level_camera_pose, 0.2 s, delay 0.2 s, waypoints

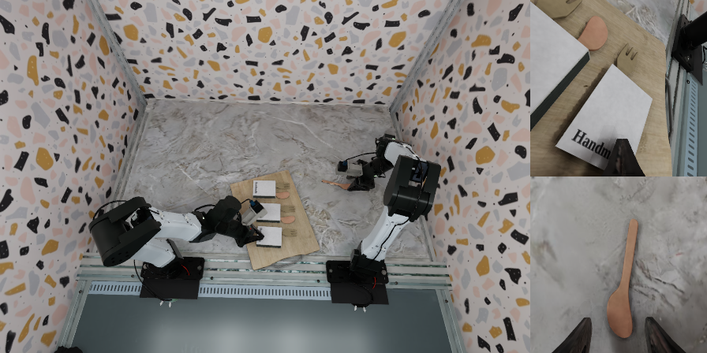R 341 926 507, -42 91 3, 10 1 100, 49. L 0 920 294, 80 59 -5, 36 -55 -76, 0. Camera 960, 1 87 50, 100 -2 0
R585732377458591503510501600049 L500730324580559495536445424000

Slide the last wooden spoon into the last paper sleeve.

R585736377458591502510502599050 L499732324578562497540447425000
